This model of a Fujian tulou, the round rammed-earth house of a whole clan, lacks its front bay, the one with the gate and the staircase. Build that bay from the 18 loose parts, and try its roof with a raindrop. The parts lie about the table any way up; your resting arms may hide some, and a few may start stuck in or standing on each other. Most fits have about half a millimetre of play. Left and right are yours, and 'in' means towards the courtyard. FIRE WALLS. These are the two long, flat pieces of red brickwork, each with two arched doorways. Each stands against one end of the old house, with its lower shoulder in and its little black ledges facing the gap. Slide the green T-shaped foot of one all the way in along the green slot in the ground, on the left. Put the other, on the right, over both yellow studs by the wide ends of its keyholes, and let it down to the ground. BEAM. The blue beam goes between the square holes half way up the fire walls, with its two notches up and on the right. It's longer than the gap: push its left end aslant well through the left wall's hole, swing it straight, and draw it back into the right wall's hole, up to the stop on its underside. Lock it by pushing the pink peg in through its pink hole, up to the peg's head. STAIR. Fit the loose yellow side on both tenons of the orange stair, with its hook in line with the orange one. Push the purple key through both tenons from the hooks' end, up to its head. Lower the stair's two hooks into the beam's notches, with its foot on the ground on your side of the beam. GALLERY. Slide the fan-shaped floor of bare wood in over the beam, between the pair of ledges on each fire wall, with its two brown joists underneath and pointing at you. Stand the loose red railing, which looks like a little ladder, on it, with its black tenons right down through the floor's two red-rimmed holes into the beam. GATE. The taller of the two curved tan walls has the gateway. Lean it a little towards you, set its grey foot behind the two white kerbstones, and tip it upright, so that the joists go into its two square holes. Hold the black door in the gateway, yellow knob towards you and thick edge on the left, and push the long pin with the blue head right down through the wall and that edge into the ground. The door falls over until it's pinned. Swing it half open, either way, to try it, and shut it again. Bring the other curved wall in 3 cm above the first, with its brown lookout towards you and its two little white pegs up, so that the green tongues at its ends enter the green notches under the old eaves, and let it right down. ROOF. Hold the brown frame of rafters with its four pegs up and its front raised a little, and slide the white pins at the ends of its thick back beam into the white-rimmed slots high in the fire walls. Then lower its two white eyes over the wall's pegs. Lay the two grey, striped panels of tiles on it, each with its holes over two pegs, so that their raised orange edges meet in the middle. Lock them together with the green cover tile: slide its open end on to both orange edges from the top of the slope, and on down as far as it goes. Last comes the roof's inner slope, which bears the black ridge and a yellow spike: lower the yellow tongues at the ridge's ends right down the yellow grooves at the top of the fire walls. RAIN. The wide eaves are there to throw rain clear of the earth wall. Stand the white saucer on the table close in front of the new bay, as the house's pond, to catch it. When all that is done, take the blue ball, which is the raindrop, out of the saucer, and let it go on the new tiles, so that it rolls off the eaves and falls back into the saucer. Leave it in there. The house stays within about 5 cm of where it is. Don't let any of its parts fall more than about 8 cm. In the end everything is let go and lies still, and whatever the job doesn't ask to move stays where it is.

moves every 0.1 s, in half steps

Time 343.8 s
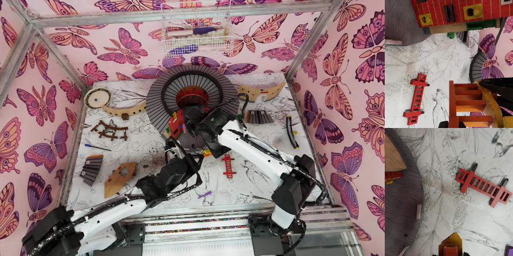C563 R522679319521597515547503412018 L506679311562546563546413519006

R485516494493498506490
R485516494493500506490
R485512494493500506490 L502496501
R487510495493500506490 L502494501
R487510495493500506490 L502494501
R487510495493498506490 L502494501
R494506498497500503490 L502494501
R501500503 L504494501
R503496503499502502490 L504494501
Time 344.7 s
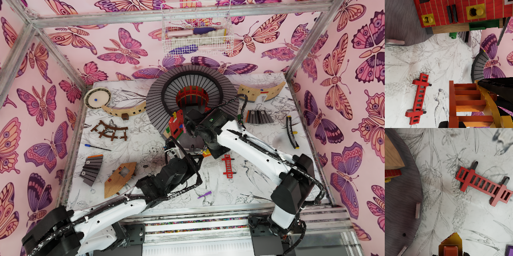C563 R522680319521597514547503412018 L505680311561547563546414520006

R505496504 L504494501
R503496503 L504494501
R503496503 L504494501
R503496503 L502494501
R503496503 L501494503
R503496503 L501494503
R501496503 L502494501
R499496502 L504494501
R501496503 L502494501
R500496500 L501494503
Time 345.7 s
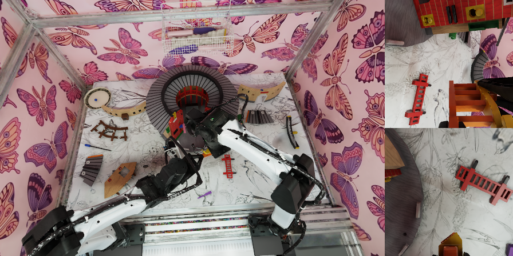C563 R522680319520597514546503411018 L505680311561547563546413520006

L502496501
L502496501
L502496501
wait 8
R500500500501500498514
R500500500501500498508
R500500500501500498507
R503500503 L493516495496500505495
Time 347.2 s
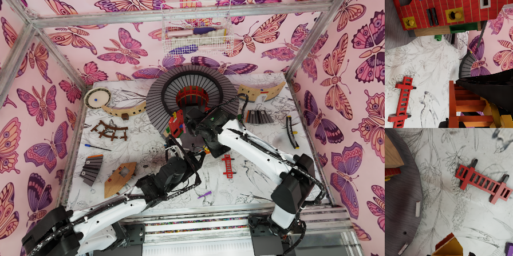C563 R522680319520597513546503411027 L507675312564541565541410516006

R503498503 L487534489492500510495
R503498503 L487536489489500511495
R504500501 L487536489491500512495
R506502502 L488532491492500510495
R506502500 L490524492493500506495
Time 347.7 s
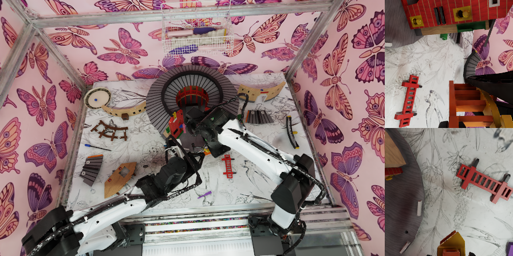C563 R522679319519597514546503411027 L507677312563544564544412518006

R503494497 L494518493496500505495
R501484492499500497500 L497512497
R497472490
R495464490
R492458488
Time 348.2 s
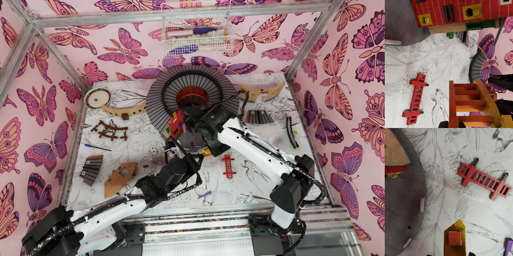C563 R521675319519597514547504412027 L506679311562546563545413519006

R492454488
R496468488
R503486486
R511500483496502494500
R509502486496500494500
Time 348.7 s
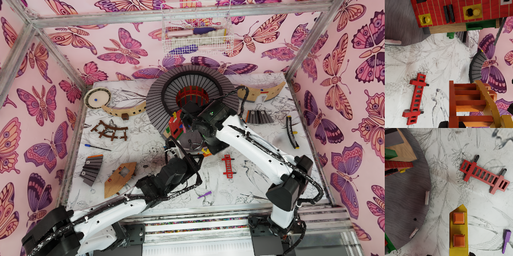C563 R519670319519597515547504412027 L506679311562546563545413519006

R507502488
R506502489
R505502491
R507502492
R507502494
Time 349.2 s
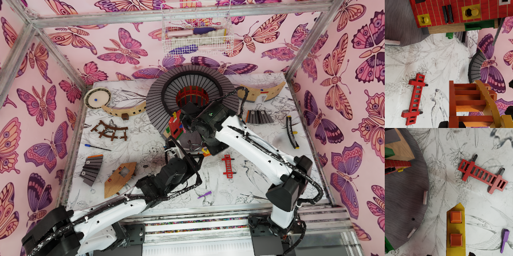C563 R519670318519597514547504412027 L506679311562546563545413519006

R507500494
R506498496
R506498496
R506498496
R506498496
R506498496
R506498496
R506498496
R506498496
R506498496
R501486496503488499500
R499472497506474500500
R499450491511460504500
R500430489516452508500
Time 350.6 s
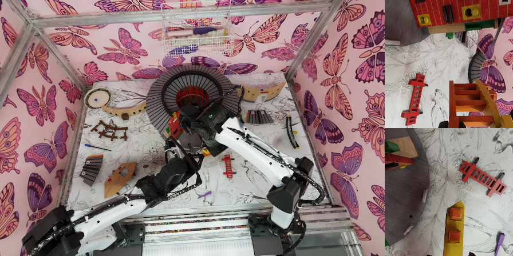C563 R519668317518597518556504417027 L506679311562546563545413519006

R501414485521446512509
R499410487523444513509
R493416489524442511506
R488420493524442511500
R482420497525442514500
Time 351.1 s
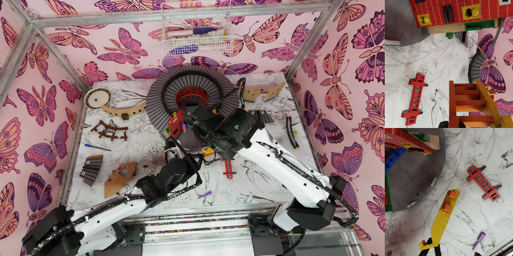C563 R521653312507595530579514440035 L506679311562546563545413519006

R477416498527442519500
R472414500530442522500
R465412502533442527500
R457422507535442532500
R448434513534440534500
